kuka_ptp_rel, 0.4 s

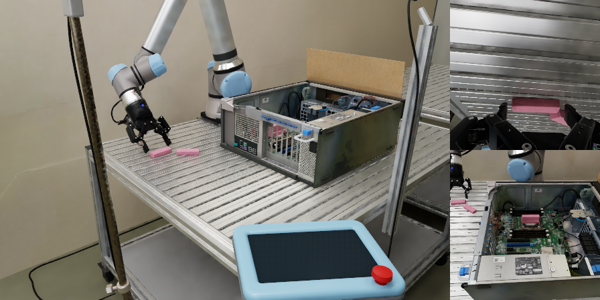R joints -24 -75 135 -126 -52 -127, 146 -407 21, 70 4 -71, -7 100 0, 86. Camera 1218 -1045 525, -70 61 -39, 66 75 0

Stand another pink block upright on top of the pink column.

PTP_REL {A1 0.73, A2 0.96, A3 0.28, A4 -1.72, A5 0.26, A6 0.74}
GRIP(81.0)
